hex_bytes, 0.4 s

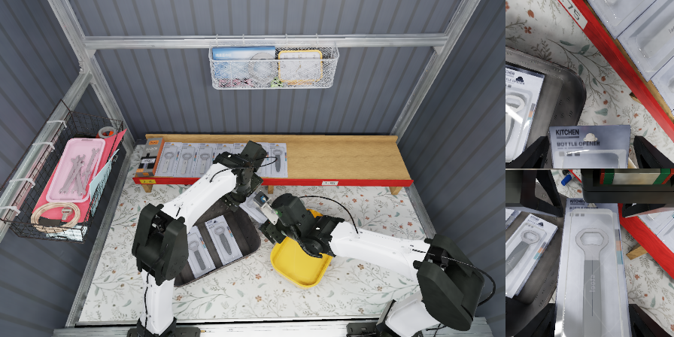R 46 763 417, -41 68 60, 67 -22 71, 67. L -40 763 499, -1 94 33, 68 -24 70, 83. Camera 902, -1 78 62, 100 1 0

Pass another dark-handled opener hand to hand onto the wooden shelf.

81799E83B7717DF8FC6A48377D572C8027FF81018B
